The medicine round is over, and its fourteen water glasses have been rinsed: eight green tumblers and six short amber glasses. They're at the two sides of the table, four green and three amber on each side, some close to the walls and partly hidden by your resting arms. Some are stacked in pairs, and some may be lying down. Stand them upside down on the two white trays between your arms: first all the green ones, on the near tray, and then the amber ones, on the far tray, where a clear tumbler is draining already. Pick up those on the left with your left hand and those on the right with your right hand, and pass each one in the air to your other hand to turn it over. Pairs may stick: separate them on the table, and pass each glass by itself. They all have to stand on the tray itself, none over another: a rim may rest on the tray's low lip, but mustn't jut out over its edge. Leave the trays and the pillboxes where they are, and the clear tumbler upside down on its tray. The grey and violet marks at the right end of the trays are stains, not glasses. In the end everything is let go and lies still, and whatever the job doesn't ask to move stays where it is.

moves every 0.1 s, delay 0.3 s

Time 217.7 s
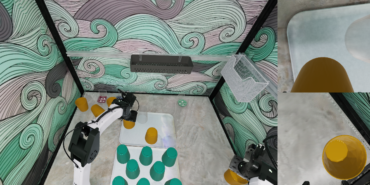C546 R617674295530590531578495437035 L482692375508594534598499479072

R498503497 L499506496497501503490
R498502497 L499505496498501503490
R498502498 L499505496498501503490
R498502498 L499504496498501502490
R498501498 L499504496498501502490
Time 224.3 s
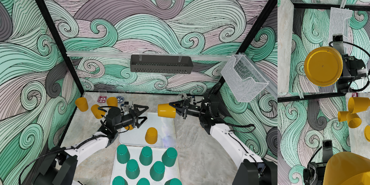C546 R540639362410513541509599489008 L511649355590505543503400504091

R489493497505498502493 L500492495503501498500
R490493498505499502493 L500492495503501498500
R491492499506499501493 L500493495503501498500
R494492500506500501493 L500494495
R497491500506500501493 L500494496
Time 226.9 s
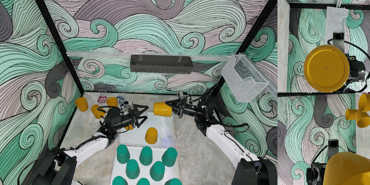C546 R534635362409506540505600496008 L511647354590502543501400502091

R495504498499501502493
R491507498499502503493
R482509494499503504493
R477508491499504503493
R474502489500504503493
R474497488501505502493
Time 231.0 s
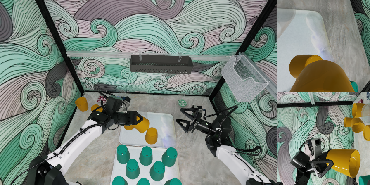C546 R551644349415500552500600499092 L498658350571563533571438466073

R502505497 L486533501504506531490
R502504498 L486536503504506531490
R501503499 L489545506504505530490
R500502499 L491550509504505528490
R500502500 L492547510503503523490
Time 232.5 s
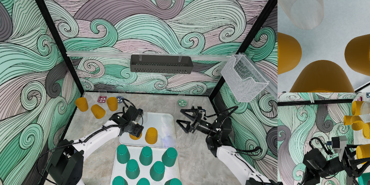C546 R551645348414501551500600498092 L495685352528588539584498446073

L497525501497499505490
L496525501497499504490
L496522500497499504490
L496519499497499504490
L496517500497499504490
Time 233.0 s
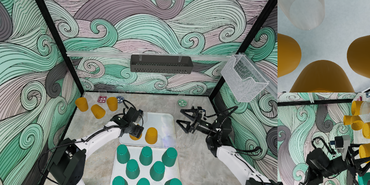C546 R551645348414501551500600497092 L495688352527588540584499446073

L496517499497499504490
L496517499497499504490
L495517499497499504490
L495517499497499504490
L495517498497499504490
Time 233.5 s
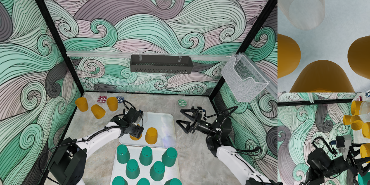C546 R551645348414501551500600497092 L495689353527587540584499446073

L495517498497499504490
L495516499497499504490
L495515499497499504490
L496515499497499504490
L496515499497499504490
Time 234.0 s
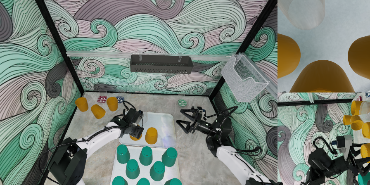C546 R551645348414501551500600497092 L495690352527587540584499446073

L496515499497499504490
L496515499497499504490
L496515499497499504490
L496513499497499504490
L497509499498500503490
L498504499
L498502499
L498502498
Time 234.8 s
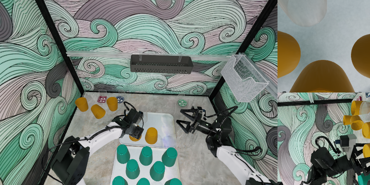C546 R551645348414501551500600497092 L494693353525589539584500446073

L498501499
L498502499
L498502498
L498502498
L499506499
L501511499
L502515499
L503517499
L502512500
L501506501
L500501502500499500515
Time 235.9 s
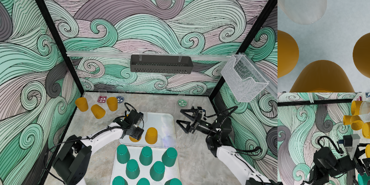C546 R551645348414501551500600497092 L495696352524589538584500446073

L499501501500499500515
L499502500500499500513
L499502499
L498491498
L497480496
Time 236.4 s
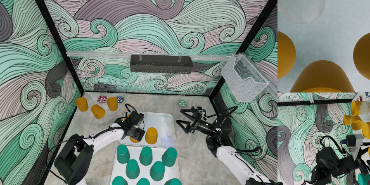C546 R551645348414501551500600497092 L495697352524589539584501446086

L492460499498498501500
L487440505500497500500
L479441515501494500500
L469453519501492501500
L460472522498490502500
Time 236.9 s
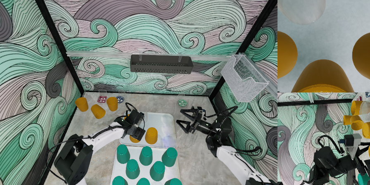C546 R551645348414501551500600497092 L496693353524589538584501446086

L466487513496492503500
L469491516497493503500
L470495520497493503500
L466495527498491503500
L470496523498492503500
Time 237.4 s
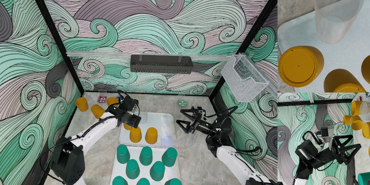C546 R551645348414501551500600497092 L488676363522587545589501455086

L470494523498492502460
L471493524498492502460
L466492529499491502468
L470495522499492502488
L470497522498493502494
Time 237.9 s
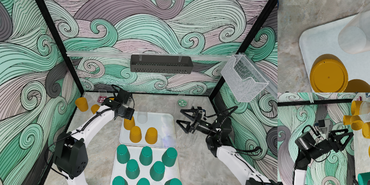C546 R551645348414501551500600497092 L478674375516587548593503465047

L471498524498492502500
L467497530498491502500
L470499523498492502500
L473504519497492502500
L477507516497493502500
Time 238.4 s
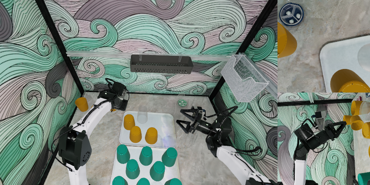C546 R551645348414501551500600497092 L470671386511585551596504474036

L480508518498494501500
L480509516498494501500
L481507513498494501500
L485504508498495500500
L488505505498496500500
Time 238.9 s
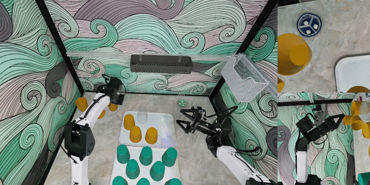C546 R551645348414501551500600497092 L463672396505585552598505481036

L489506504497496500500
L490508505497496500500
L490510506498496500500
L489511504497495500500
L489509505498495500500
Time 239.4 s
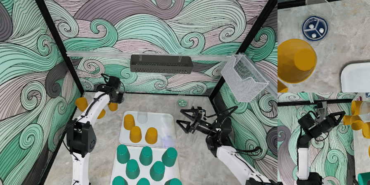C546 R551645348414501551500600497092 L461673401504585553598506484036

L489507505498496500500
L490505503499496500500
L491501502499497499500
L491500502500497499500
L492500502500497499500
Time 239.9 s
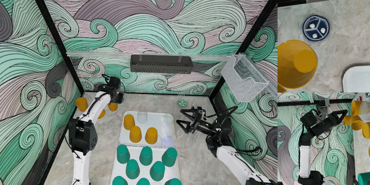C546 R551645348414501551500600497092 L461676402502586552599506485036

L492500502499497499500
L492500501499497499500
L492501501499497499500
L492501501499497499500
L492501501499497499500
L492501501499497499500
L492501501499497499500
L492501501499497499500
L493501500
L496501500
L499502499
L501502498
L501503498
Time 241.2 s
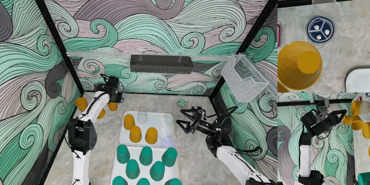C546 R551645348414501551500600497092 L458676403502585552599506488036

L501503498
L501503498
L501503498
L501503498
L501502498
L501502498
L501502498
L501502498
L501502498
R490500501 L500510501
R479500502 L499519505
R467500504 L498529511
R458500505 L498537515
R463499508 L498536515
R464495511501504500500 L499530514
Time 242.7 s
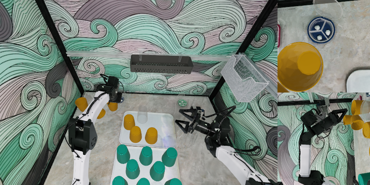C546 R546645348413501549500600497092 L458678404501585552599506488036

R463491513502505501500 L501522512
R458490512503505501500 L501517513
R471491510503505501500 L502509511
R472491511502505501500 L501511511
R469490512503505501500 L501512512
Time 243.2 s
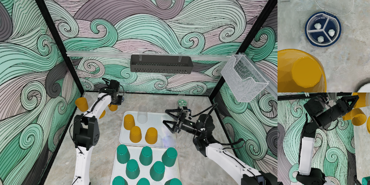C546 R529647349412503548501600495092 L457691409500587550599506490036

R469489511503504501500 L502510512502502500500
R471491507502502501500 L502514512502502500491
R477491508502503501500 L502514512502502500491
R485491507503503502500 L502509509502502500481
R490492505502502501500 L501505507502502500485
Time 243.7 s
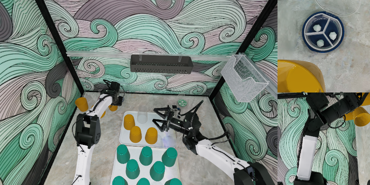C546 R517648351413504549502600495092 L457696411500587550599506490032

R496492504502502501500 L501502504501502500492
R497491503502502502500 L502501503
R497492503 L502501503
R497492502 L502501503
R496492501 L502501502501502500495
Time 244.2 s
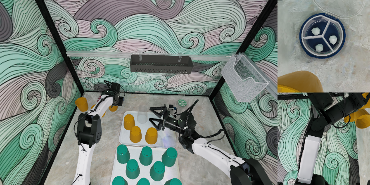C546 R514648353414504551502600495092 L457698413500586550599506490013

R496492501 L502501502501502500495
R496492501 L502502502
R496492501 L502502502501502500505
R496492501 L502502502
R496492501 L502501502501502500490
